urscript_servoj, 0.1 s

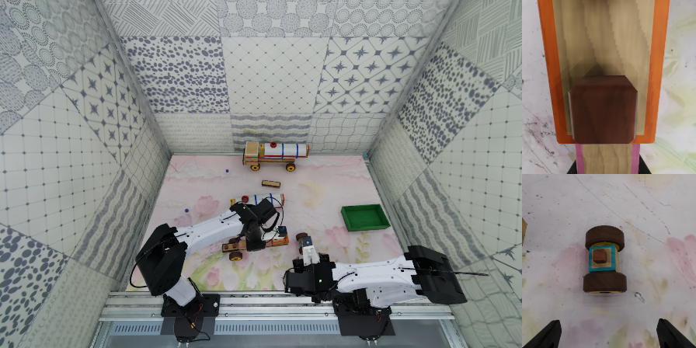R joints 83 77 39 -52 45 73, 140 -127 79, 70 -7 -71, 10 -97 20, 76. L joints -49 91 64 -53 4 34, 194 61 86, 3 -19 -98, -99 -11 -1, 31. Camera -112 59 894, 63 -1 -78, -1 -100 0
servoj([1.4463, 1.3486, 0.6761, -0.8993, 0.7907, 1.2773]) # right
rq_move(34) # right
servoj([-0.8554, 1.5852, 1.1092, -0.9235, 0.0632, 0.5859]) # left
rq_move(164) # left

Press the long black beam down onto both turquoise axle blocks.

servoj([1.4082, 1.3753, 0.6608, -0.8206, 0.7745, 1.1993]) # right
rq_move(33) # right
rq_move(255) # left
